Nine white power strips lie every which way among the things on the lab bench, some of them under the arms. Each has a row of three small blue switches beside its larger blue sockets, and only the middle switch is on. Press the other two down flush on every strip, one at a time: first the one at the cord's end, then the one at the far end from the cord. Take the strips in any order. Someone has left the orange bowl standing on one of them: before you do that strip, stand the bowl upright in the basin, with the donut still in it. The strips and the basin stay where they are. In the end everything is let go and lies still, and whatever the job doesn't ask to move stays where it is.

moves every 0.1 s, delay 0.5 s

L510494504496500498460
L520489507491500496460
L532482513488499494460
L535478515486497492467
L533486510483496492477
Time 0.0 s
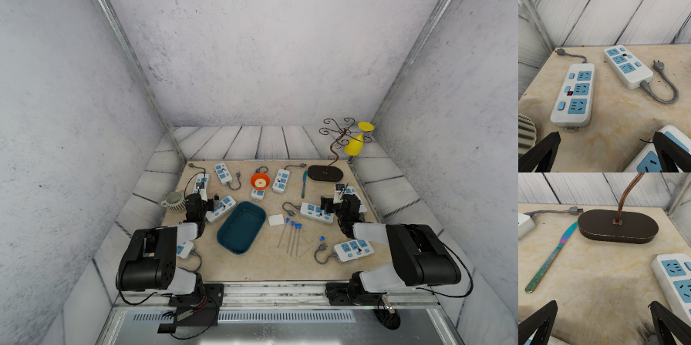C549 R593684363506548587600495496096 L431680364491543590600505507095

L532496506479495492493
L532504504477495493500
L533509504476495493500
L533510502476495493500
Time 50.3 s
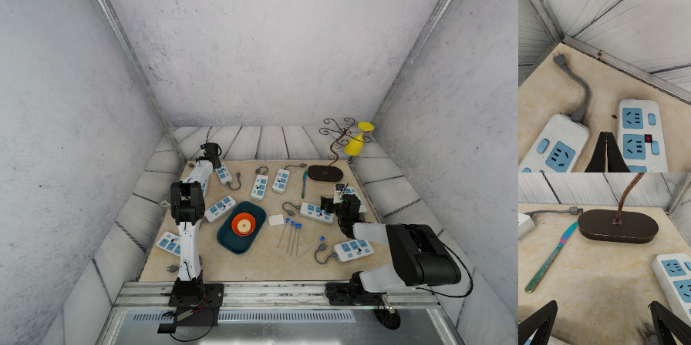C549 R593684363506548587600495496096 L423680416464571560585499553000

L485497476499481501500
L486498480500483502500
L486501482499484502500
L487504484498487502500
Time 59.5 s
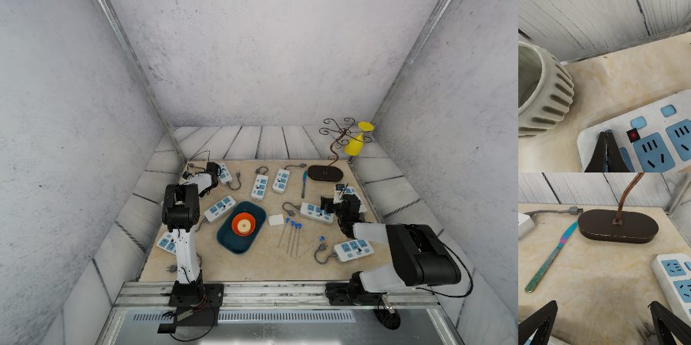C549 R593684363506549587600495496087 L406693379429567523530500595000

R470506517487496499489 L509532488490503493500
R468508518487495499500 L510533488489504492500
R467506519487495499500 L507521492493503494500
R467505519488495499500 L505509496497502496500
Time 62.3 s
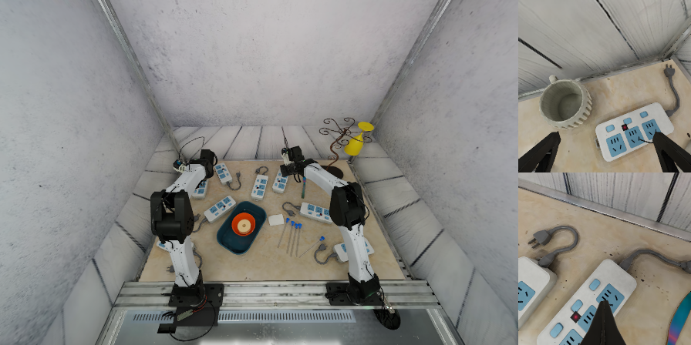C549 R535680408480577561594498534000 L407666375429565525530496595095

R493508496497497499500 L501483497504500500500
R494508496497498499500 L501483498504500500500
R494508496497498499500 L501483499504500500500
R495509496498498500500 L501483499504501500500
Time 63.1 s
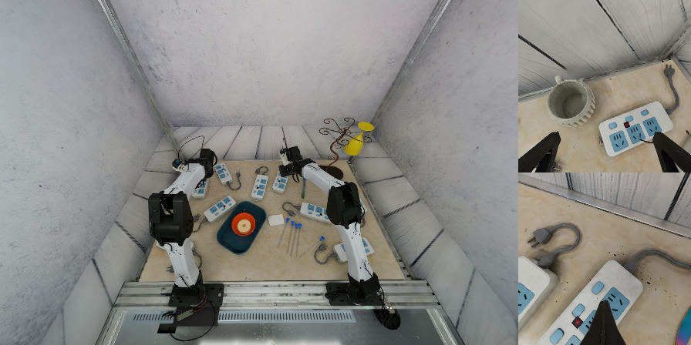C549 R533683409479578559593499535000 L408664373429566525531497595095

R501504499 L500505501
R501503499 L500505501
L500505501
R500497502 L500505501
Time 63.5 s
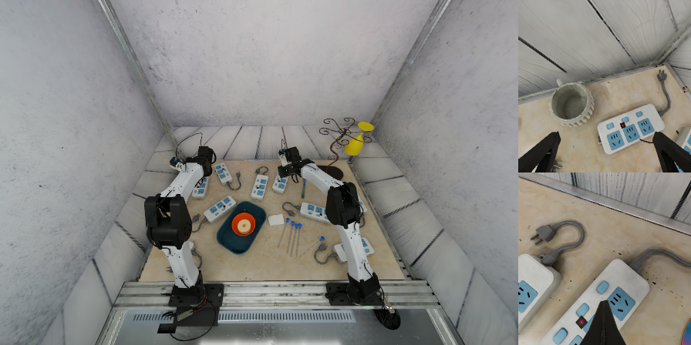C549 R532684408478579557593500537000 L408659373429565528531492595095

R499496503 L500505501
R500496503 L500504501
R500496502 L500504501
R500497502 L500504501
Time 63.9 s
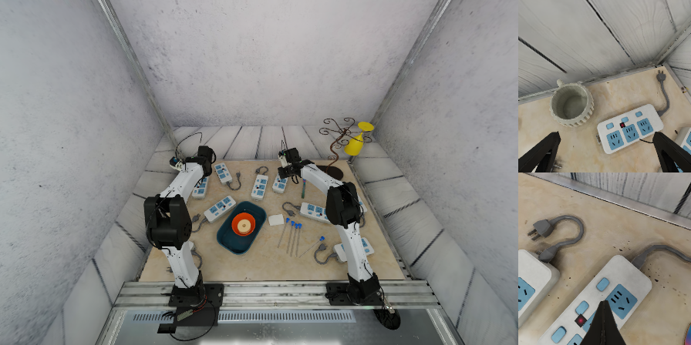C549 R532686407478580556593500537000 L408658373429564528531492595095

R500497501 L500504501
R500497501 L500504500
R500498501 L500504500
R500497501 L500503500
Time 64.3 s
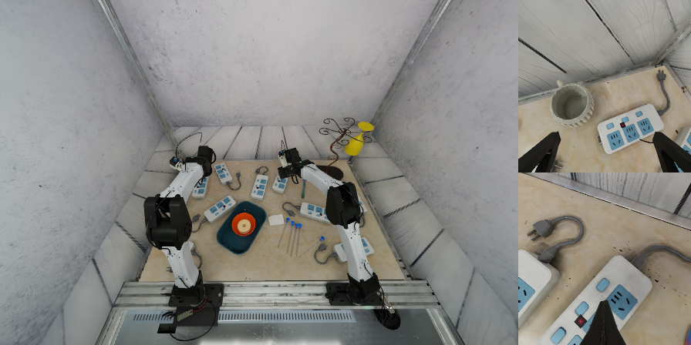C549 R532686407478580556593500537000 L408658373429564528531493595095

R500497501 L500502500
R500498501
R500498501
R500498501
R500498501
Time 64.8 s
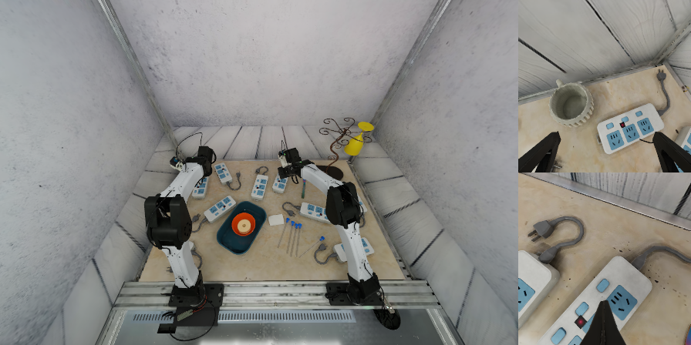C549 R532686407478579556593500537000 L408659373429565528531493595095

R497499506502499501500
R494500511505498502500
R492504514506498502500
R493511514505498502500
R495517509
R497519505501499500500
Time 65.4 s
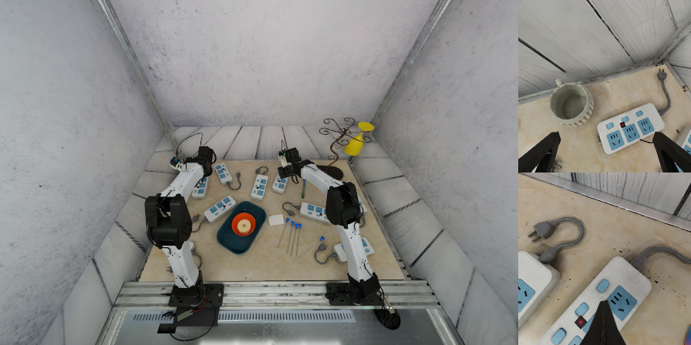C549 R532685408478579557593500537000 L408659373429565528531493595095

R498520502499499499500
R500525499497499498500
R501532497495499498500
R501534496495499498500
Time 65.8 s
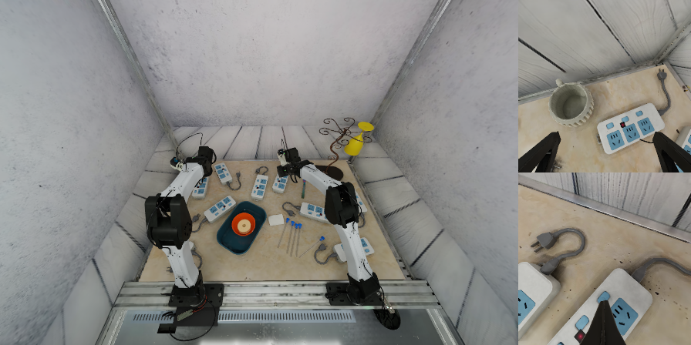C549 R530685411475576561592500538000 L408659373429565528531493595095

R503535491493499497500
R505538487491499496500
R507540483489500495500
R508543481488500495500
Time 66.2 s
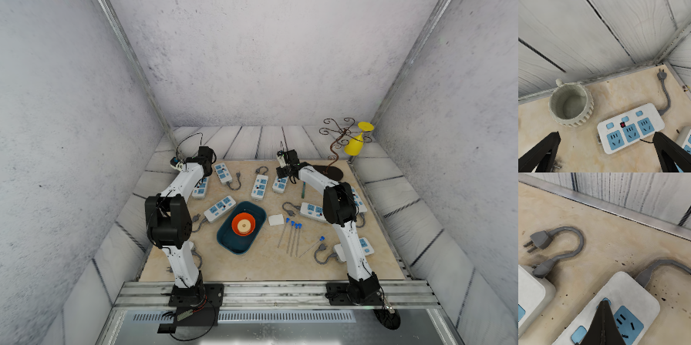C549 R530690412475576560592500538000 L408659373429565528531493595095

R506519489493500497500
R503495497499501499500
R502474499503501501500
R502454500506501502500
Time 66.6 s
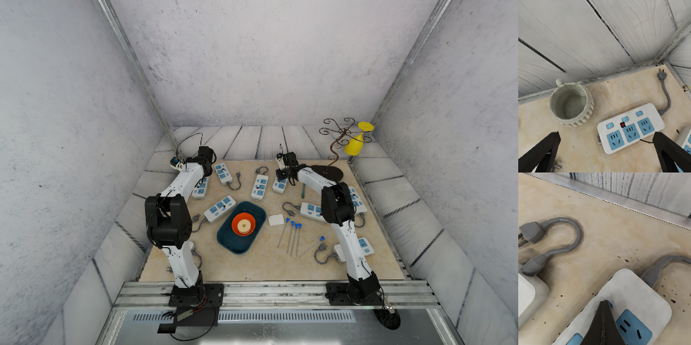C549 R530694412475577559592500539000 L408659373429565528531493595095

R498446493507500502500
R494440486508499503500
R489451472506497502500
R485468466504496502500
R484483465502496501500
R489489477502498501500
R494491482502499501500
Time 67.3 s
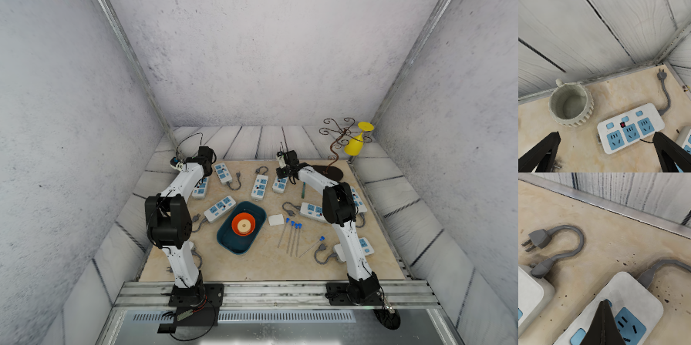C549 R530688412474575561592500539000 L408659373429565528531493595095

R497489485503499501500
R498487484
R496485486503499501500
R495484488503499502500
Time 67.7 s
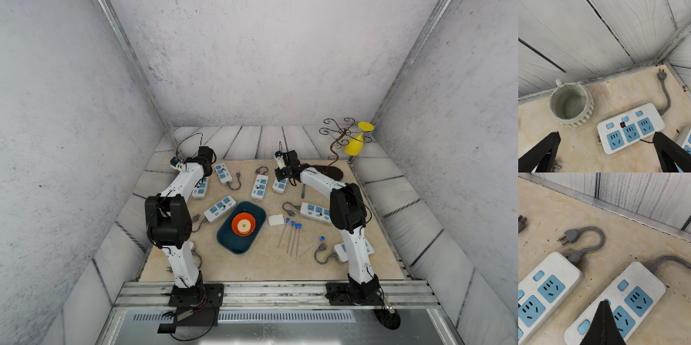C549 R525681402471574561590500544000 L408659373429565528531493595095

R497484492503500502500
R499488492
R499490493502500501500
R499492492
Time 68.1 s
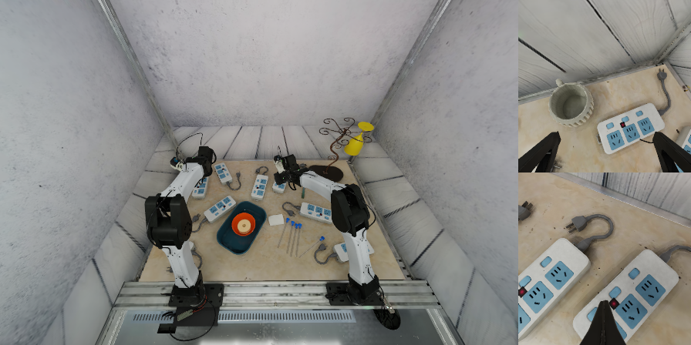C549 R524683397470575559589500545000 L408659373429565528531493595095

R498492492501500500500
R499491493
R500488495
R501488496
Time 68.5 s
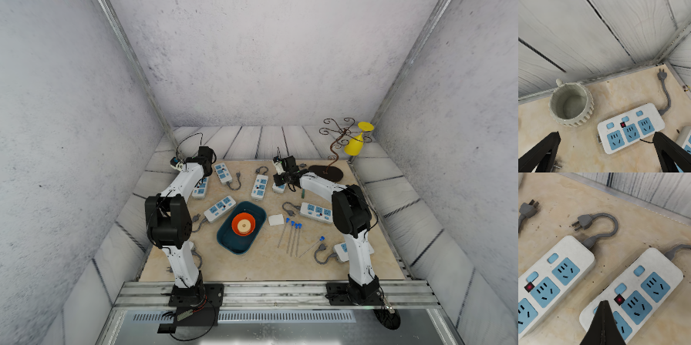C549 R523683395469574559589500546000 L408659373429565528531493595095

R501488496
R501488496
R501489497
R501492498
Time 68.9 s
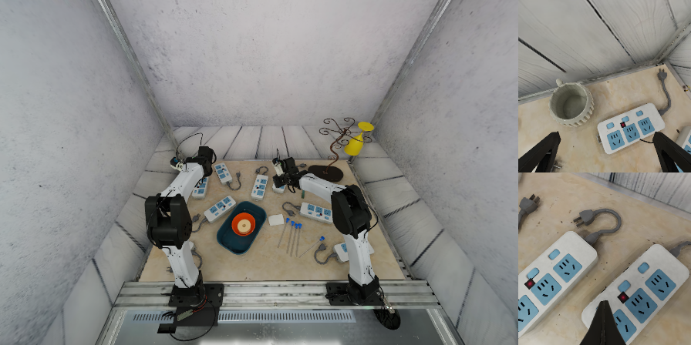C549 R522684394469575559588500547000 L408659373429565528531493595095

R501497499
R501502499
R500504499
R500503499
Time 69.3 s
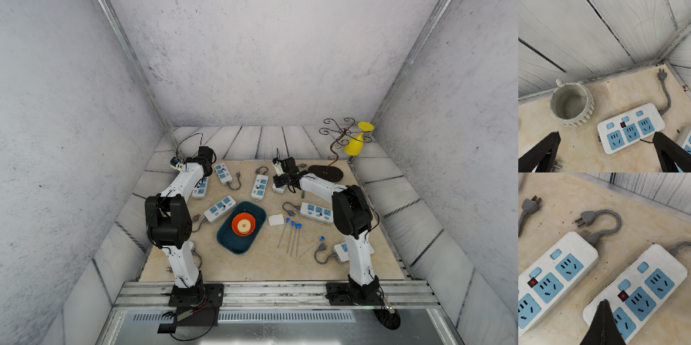C549 R522683393469574559588500547000 L408659373429565528531493595095

R500503499
R500503500
hold
hold
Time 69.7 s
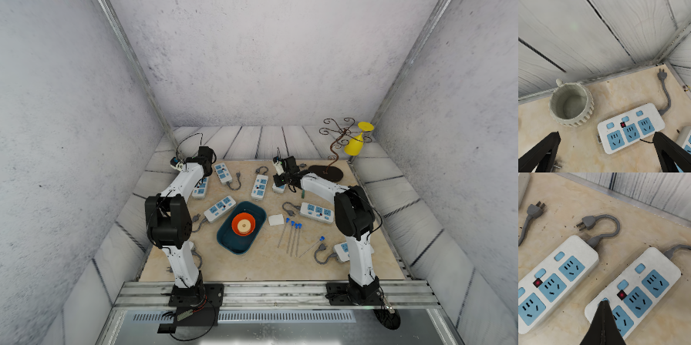C549 R523681393469573560588499547000 L408659373429565528531493595095

R501507498498501499500
R503513496496501498500
R503524495494501497500
R504535494492501496500
R504541494492500496500
R504546494491500495500
R504547493491500495500
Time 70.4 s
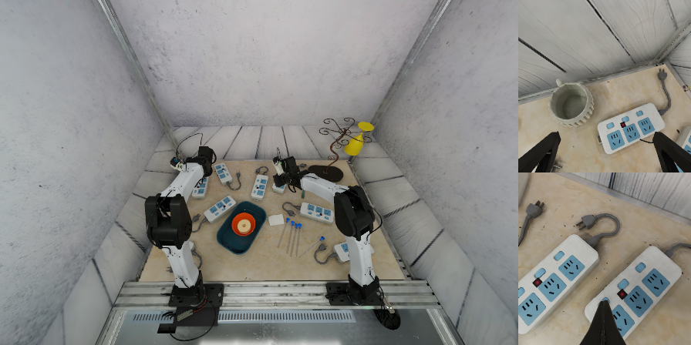C549 R523681393469574560589499546000 L408659373429565528531494595095

R504546493491500495500
R506547489489500495500
R508549484488500494500
R509544483488500494500
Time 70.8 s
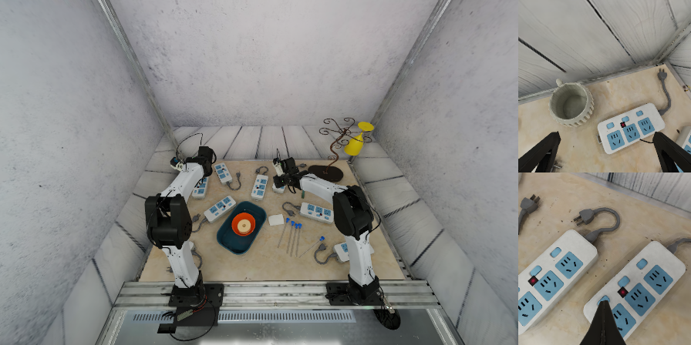C549 R523684392470576558589500546000 L408659373429565528531494595095

R510541483488500494500
R504519492495500497500
R499497502501499501500
R498474504505499503500
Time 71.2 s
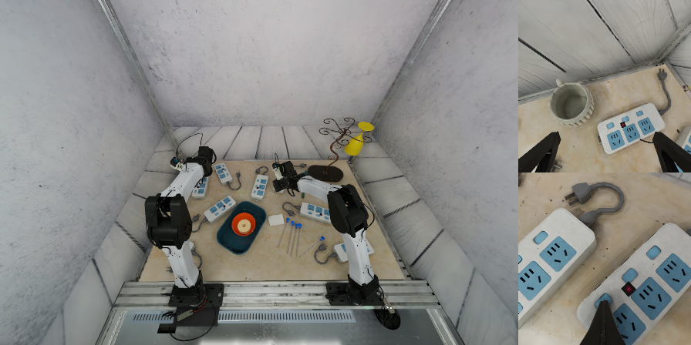C549 R524693391473580554589500546000 L408659373429565528531494595095

R497452506509499505500
R503447499506500503500
R509449493502501502500
R519467480496502498500
R527484471490503496500
R529495470489503495500
R532501466487504495500
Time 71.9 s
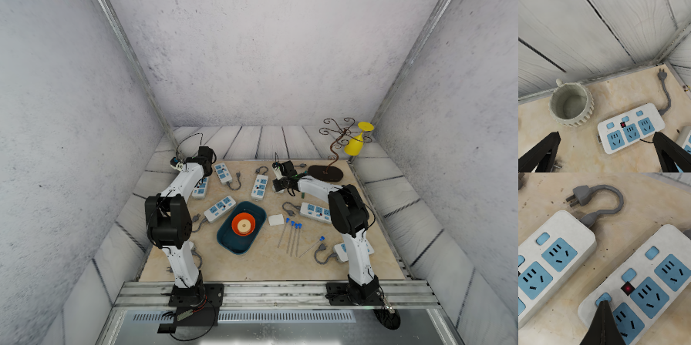C549 R523688391472578556589500546000 L408659373429565528531494595095

R536504465487504495500
R537505465487504495500
R537505464487504495500
R536506464488504495500
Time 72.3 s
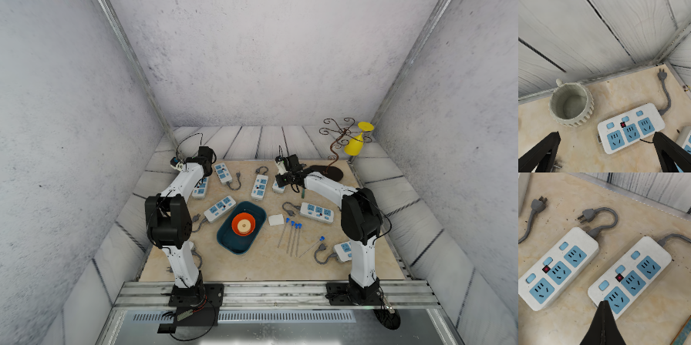C549 R526676386472578556589500545000 L408659373429565528531494595095

R534508464488504495500
R534510464487504495500
R535511464487504495500
R534512465487504496500
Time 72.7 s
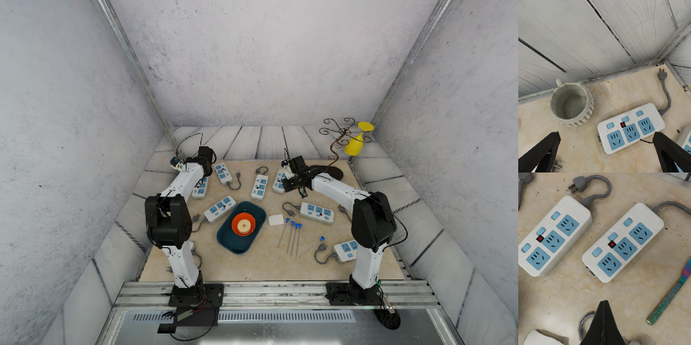C549 R535676376477585548591500542000 L408659373429565528531494595095

R534514463487504495500
R532515465487503496500
R529515466488503496500
R522511474490502497500
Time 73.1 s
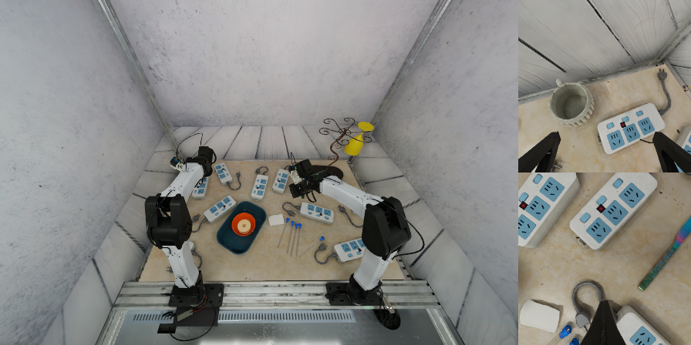C549 R544677366483590540592500539000 L408659373429565528531494595095

R518511478492501497500
R516510482493501497500
R516511482493501497500
R515509485493501498500
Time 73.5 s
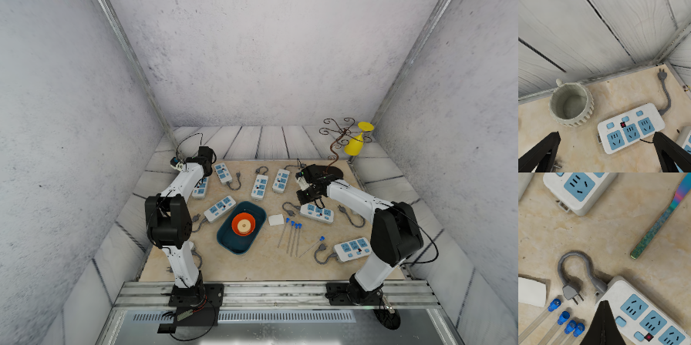C549 R554681356488594531594500535000 L408659373429565528531494595095

R513507486494501498500
R511505489495500499500
R510506489495500499500
R509507489495500499500
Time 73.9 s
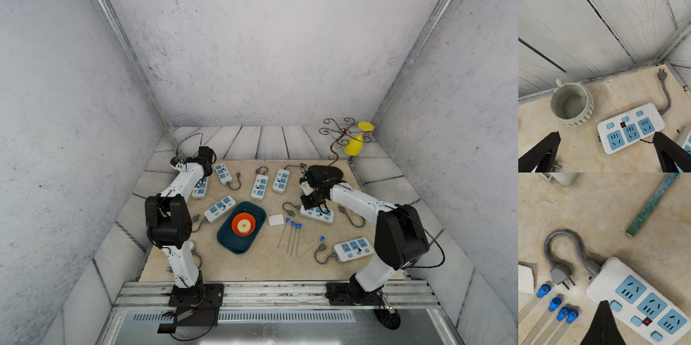C549 R558685351491596525595500533000 L408659373429565528531494595095

R509508489495500498500
R509508489495500498500
R508505491496500499500
R507504493497500499500
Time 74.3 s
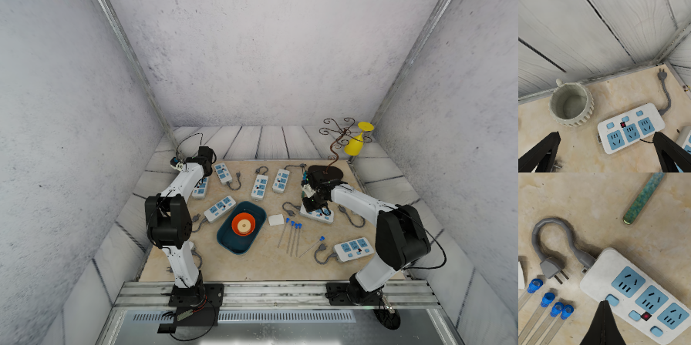C549 R561687348493597522595500531000 L408659373429565528531494595095

R507502494497500499500
R506501496
R506501496
R506501496
